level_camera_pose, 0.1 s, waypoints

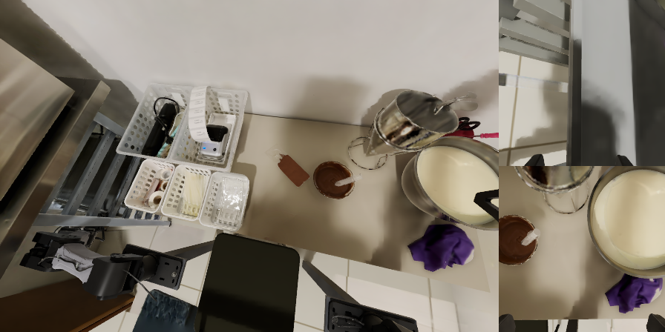R 349 262 25, 9 90 43, 98 0 -22, 92. L -913 870 69, -47 60 65, 15 -67 73, 50. Camera 566, -9 94 34, 100 10 0
R587565256509590543598500478092 L272717267453560565515433573050

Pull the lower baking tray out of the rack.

L271718267451560564513433573009
